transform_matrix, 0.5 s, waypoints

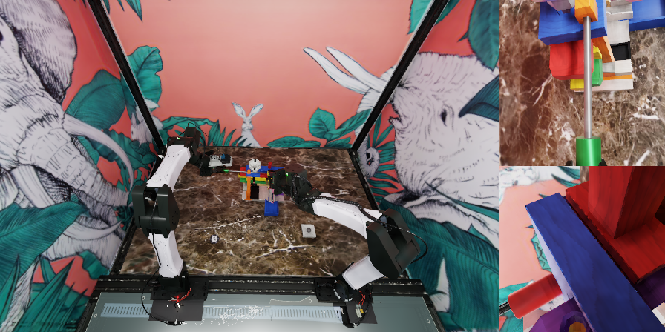R 397 -39 194, 78 46 -42, -50 4 -87, 21. L 415 169 195, 20 -63 -75, -95 5 -30, 15. Camera -129 56 874, 64 -1 -77, 1 -100 1
right matrix: 0.380 -0.495 0.781 0.397 -0.888 0.041 0.457 -0.039 -0.258 -0.868 -0.425 0.194; gripper: 0.021
left matrix: -0.226 -0.953 0.201 0.415 -0.777 0.052 -0.627 0.169 0.587 -0.297 -0.753 0.195; gripper: 0.015

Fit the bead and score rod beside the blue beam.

right matrix: 0.381 -0.498 0.779 0.396 -0.887 0.040 0.460 -0.039 -0.260 -0.866 -0.427 0.191; gripper: 0.008
left gripper: 0.000
